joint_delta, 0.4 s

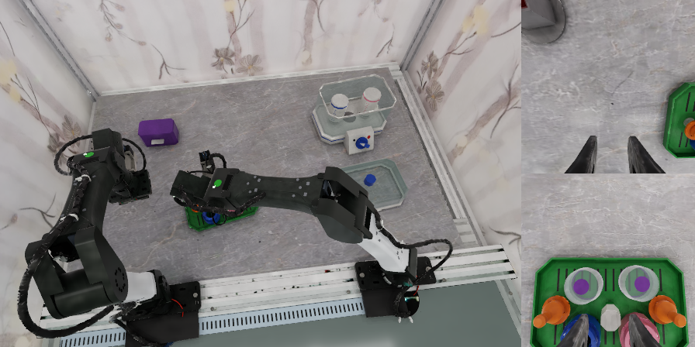R joints 70 130 109 -50 26 51, 264 143 86, 52 10 -85, 20 -98 1, 37. L joints 7 83 58 -57 1 1, 268 348 106, 17 2 -99, 15 -99 0, 28. Camera -108 42 872, 46 -3 -89, -11 -99 -2

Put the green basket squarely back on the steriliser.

R497502475538496498499 L500500500500500500501
